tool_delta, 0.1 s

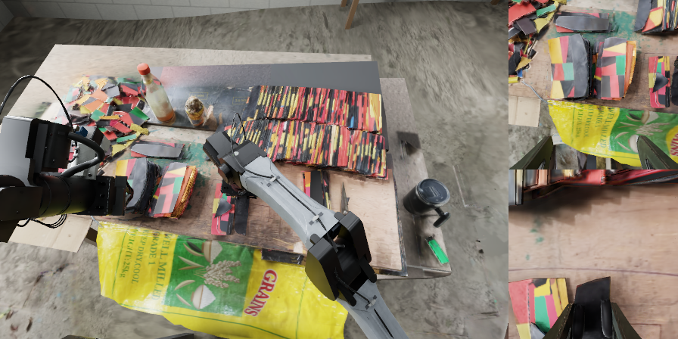R -28 672 320, 3 97 25, 99 0 -12, 34. L -285 469 215, 2 90 44, 100 1 -6, 80. Camera 700, 0 87 50, 100 0 0

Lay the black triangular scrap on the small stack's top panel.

R503504504501499499496 L500500500500500500501
